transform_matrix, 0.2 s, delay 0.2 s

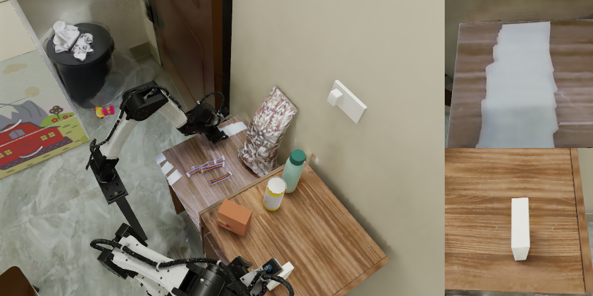R 220 -416 401, 71 3 -70, 4 -100 0, 94. L 513 248 31, 71 -3 -71, -4 -100 -1, 78. Camera 46 -520 1285, 28 46 -84, 85 -52 0
right matrix: 0.700 0.036 0.713 0.220 0.022 -0.999 0.029 -0.416 0.714 -0.004 -0.700 0.401; gripper: 0.094
left matrix: 0.705 -0.045 0.708 0.513 -0.035 -0.999 -0.028 0.248 0.708 -0.005 -0.706 0.031; gripper: 0.078

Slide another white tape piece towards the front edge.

right matrix: 0.700 0.036 0.713 0.220 0.022 -0.999 0.029 -0.416 0.714 -0.005 -0.700 0.401
left matrix: 0.720 -0.049 0.692 0.523 -0.038 -0.999 -0.031 0.250 0.693 -0.004 -0.721 0.017
